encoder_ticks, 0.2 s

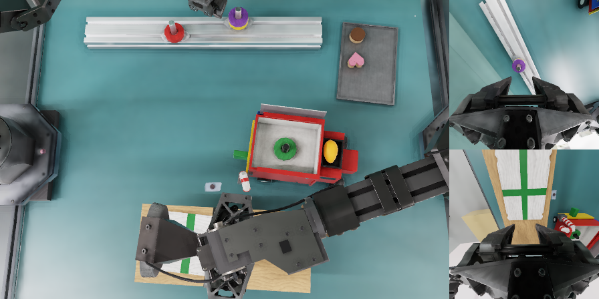R joints 20 31 -25 1 84 26, -176 6 134, 0 0 -100, 99 -11 0, 53. L joints 35 35 -25 -8 76 65, 286 20 103, -8 -12 -99, -89 46 2, 52. Camera -167 -9 796, 23 4 -97, 1 -100 -4
2279,2400,1764,2059,3003,2341,53,2451,2447,1766,1956,2914,2788,52

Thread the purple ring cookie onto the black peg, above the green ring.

2279,2400,1764,2059,3003,2341,53,2444,2471,1747,1949,2898,2796,53
